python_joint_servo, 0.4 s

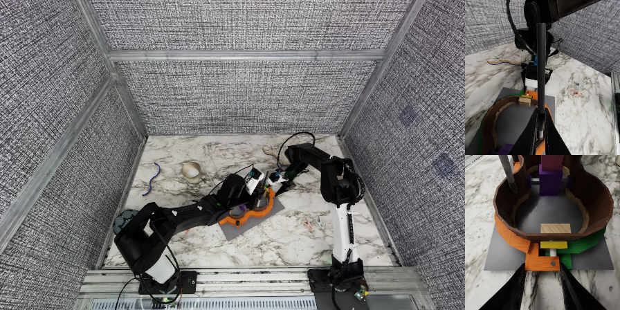R joints 10 136 103 -73 -40 -115, 364 -122 33, -32 61 -73, 88 48 1, 47. L joints -45 90 45 20 12 -6, 291 -43 154, 47 -78 -42, -80 -58 18, 9. Camera -127 75 880, 64 -1 -77, -1 -100 0
right.servo_j([0.183, 2.367, 1.797, -1.281, -0.706, -2.000])
right.gripper.move(0.047)
left.servo_j([-0.792, 1.575, 0.788, 0.346, 0.205, -0.101])
left.gripper.move(0.009)

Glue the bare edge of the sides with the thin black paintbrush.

right.servo_j([0.184, 2.375, 1.806, -1.292, -0.693, -2.019])
right.gripper.move(0.002)
left.servo_j([-0.724, 1.469, 0.723, 0.278, 0.224, -0.048])
left.gripper.move(0.000)
